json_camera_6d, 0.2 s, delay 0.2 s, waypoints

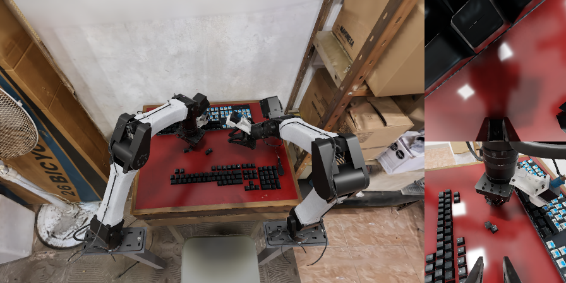R 72 -14 881, -80 19 57, 18 -83 53, 23. L -83 7 994, 3 53 85, 85 44 -30, 15. Camera 853, -1 -54 -84
{"right": {"position": [0.072, -0.014, 0.881], "rotation": [-0.576, -0.530, -0.622, 0.182, -0.825, 0.534], "gripper": 0.023}, "left": {"position": [-0.083, 0.007, 0.994], "rotation": [0.532, -0.726, 0.435, 0.846, 0.441, -0.299], "gripper": 0.015}}

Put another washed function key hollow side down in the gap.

{"right": {"position": [0.047, -0.037, 0.865], "rotation": [-0.540, 0.189, -0.820, -0.131, -0.981, -0.140], "gripper": 0.026}, "left": {"position": [-0.081, -0.013, 0.952], "rotation": [0.407, -0.805, 0.432, 0.909, 0.310, -0.279], "gripper": 0.012}}
